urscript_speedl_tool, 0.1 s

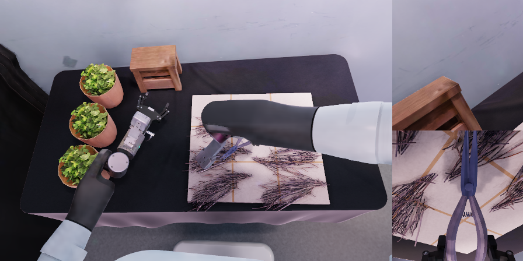R 97 734 316, 31 91 27, -57 -5 82, 48. L -209 754 456, 36 14 92, 84 38 -39, 70. Camera 866, -9 91 41, 100 10 0

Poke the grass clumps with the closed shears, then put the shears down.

speedl(in_tool([-0.133, -0.027, 0.098, 0.12, 0.37, 0.41]), a=5) # right
rq_move(238) # right
speedl(in_tool([0.000, 0.000, 0.000, 0.00, 0.00, 0.00]), a=5) # left
rq_move(0) # left
